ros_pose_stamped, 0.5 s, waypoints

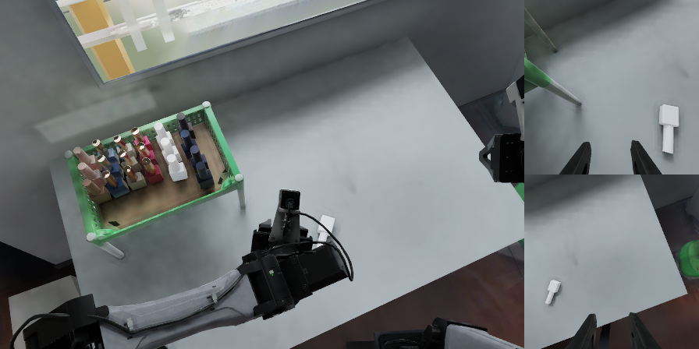R 283 -355 321, 48 1 -88, 0 -100 -2, 32. L 235 -22 144, 73 -6 -68, -15 -99 -7, 38. Camera 31 23 878, 39 -2 -92, -5 -100 0
right_pose: {position: {x: 0.2831, y: -0.3551, z: 0.3207}, orientation: {x: -0.969, y: 0.005, z: -0.248, w: 0.008}}
right_gripper: {position: 0.0318}
left_pose: {position: {x: 0.2348, y: -0.0217, z: 0.1439}, orientation: {x: -0.913, y: 0.081, z: -0.401, w: 0.001}}
left_gripper: {position: 0.0382}

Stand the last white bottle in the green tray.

right_pose: {position: {x: 0.2830, y: -0.3549, z: 0.3205}, orientation: {x: -0.969, y: 0.004, z: -0.247, w: 0.008}}
right_gripper: {position: 0.0320}
left_pose: {position: {x: 0.2128, y: -0.1137, z: 0.0779}, orientation: {x: -0.951, y: 0.173, z: -0.252, w: -0.046}}
left_gripper: {position: 0.0386}
